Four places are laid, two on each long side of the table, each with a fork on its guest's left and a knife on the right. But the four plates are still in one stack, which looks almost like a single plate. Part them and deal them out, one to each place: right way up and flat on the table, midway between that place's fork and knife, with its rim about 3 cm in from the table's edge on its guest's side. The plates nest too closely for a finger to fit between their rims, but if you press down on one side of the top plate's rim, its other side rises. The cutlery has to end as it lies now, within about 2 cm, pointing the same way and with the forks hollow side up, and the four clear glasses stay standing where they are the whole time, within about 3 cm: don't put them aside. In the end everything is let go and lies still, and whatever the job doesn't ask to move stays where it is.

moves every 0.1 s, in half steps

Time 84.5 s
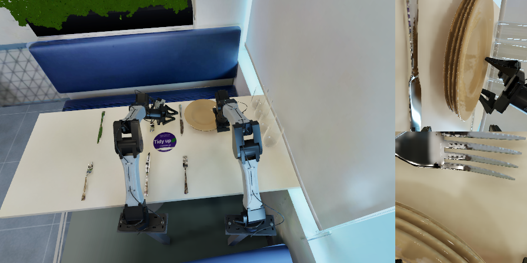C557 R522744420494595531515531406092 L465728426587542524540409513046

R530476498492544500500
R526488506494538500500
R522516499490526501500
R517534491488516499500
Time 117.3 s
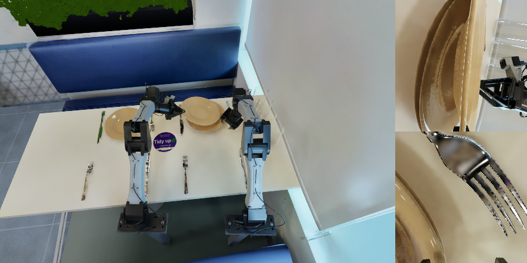C557 R528742414468593516575535443050 L477728432588544517542410515003

R502446508514500505500 L499456510512500497497
R504458508510500503500 L502460506510500497497
R504478504 L502462504510502495497
L502464502508502496497
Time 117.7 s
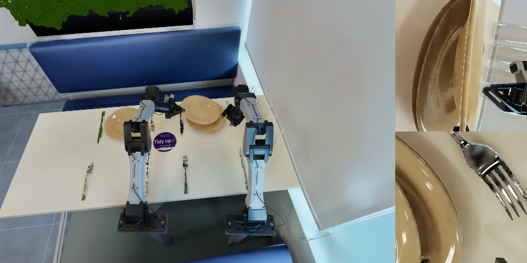C557 R529736416466592521574540446050 L476726433588544519542410514003

R500504500 L502468502508502496497
R498504500 L502474500506502496497
R500504500 L502484500
R500504500 L500494500
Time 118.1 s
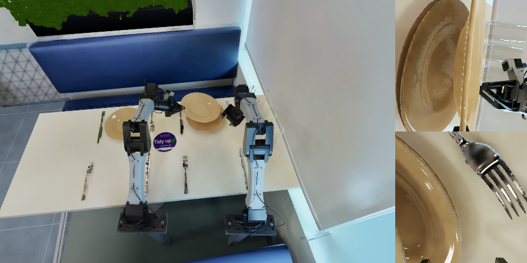C557 R529736415466592521574540446050 L477722433589542519541409511003

hold
R498504502 L500506500
R500504502 L500506500
R500504502 L500508500
L500508500
L500508500
L500508500
L500506500
L500506500
R500504500 L500506500
R500504500 L498506500
R500504500 L481506477498492502497
